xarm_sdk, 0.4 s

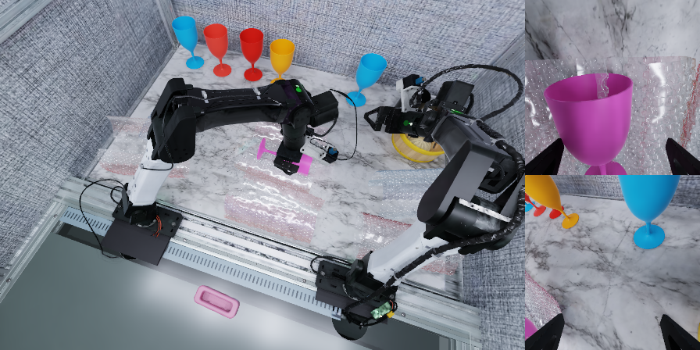R 462 -267 136, 55 56 -62, 48 -82 -31, 89. L 278 -61 83, 3 -12 -99, -99 10 -4, 92. Camera -91 -80 710, 41 13 -90, 30 -95 0
right.set_servo_cartesian([462.5, -266.8, 136.3, -153.5, -46.1, 10.8])
right.set_gripper_position(818)
left.set_servo_cartesian([278.3, -61.0, 82.9, -177.8, -6.5, -96.0])
left.set_gripper_position(842)

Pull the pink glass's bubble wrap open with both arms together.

right.set_servo_cartesian([463.1, -266.8, 137.3, -153.7, -46.2, 11.0])
right.set_gripper_position(823)
left.set_servo_cartesian([298.0, -67.5, 95.2, -172.6, -8.6, -93.7])
left.set_gripper_position(843)
